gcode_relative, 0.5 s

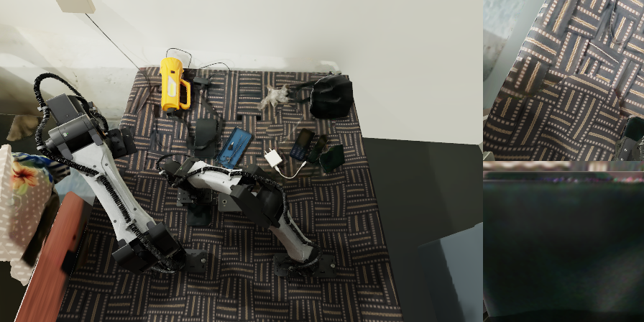R 198 157 17, -1 -1 -100, 5 -100 1, 88. L 229 364 313, 43 19 -88, 42 -91 2, 94. Camera -132 13 932, 49 0 -87, 4 -100 2

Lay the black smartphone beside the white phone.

T1 G91 G1 X0.2 Y-0.2 Z-0.2 A0.1 B0.1 C0.0 S94.0
